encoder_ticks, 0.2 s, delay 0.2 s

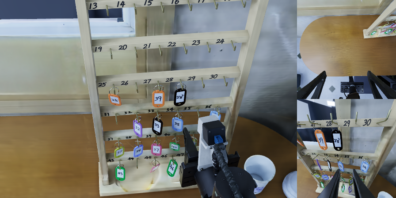R joints 20 86 47 36 6 1, 450 -88 274, 97 23 -5, 23 -97 -1, 30. L joints 14 77 99 -84 6 12, 272 278 321, 48 1 -88, 1 -100 -1, 93. Camera -4 4 949, 62 -1 -78, 0 -100 1
2272,3027,2585,2455,2119,2056,30,2205,2920,3170,1092,2115,2184,93

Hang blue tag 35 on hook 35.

2290,3061,2571,2542,2111,2046,30,2205,2920,3170,1092,2115,2184,93
